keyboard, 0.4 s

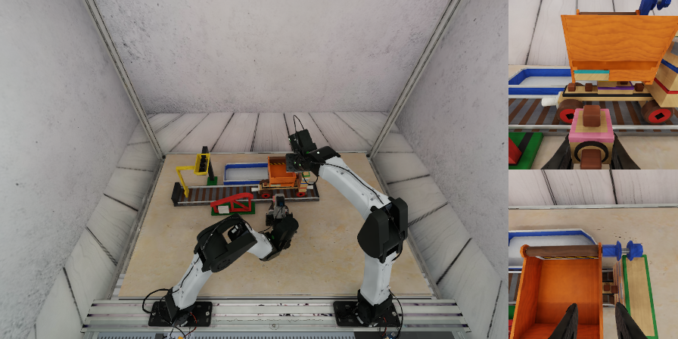R 154 654 603, -7 75 66, 100 4 6, 34. L 86 786 501, -2 14 99, 100 -1 3, 31. Camera 880, -1 75 66, 100 1 0

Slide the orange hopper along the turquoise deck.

R> d1 w1 L> x31
